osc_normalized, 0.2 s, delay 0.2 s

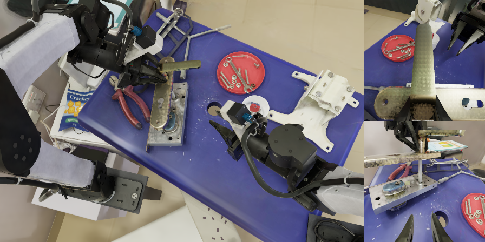R 209 55 98, 45 85 -28, 89 -46 0, 22. L 278 199 139, 7 -84 -54, -98 -17 14, 22. Camera 24 35 663, 28 17 -95, 22 -97 -10

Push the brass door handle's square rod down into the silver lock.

[0.000, 0.000, 0.000, 0.000, 0.000, 0.000, 0.53, 0.008, -0.004, -0.001, 0.003, -0.015, 0.004, 1.00]
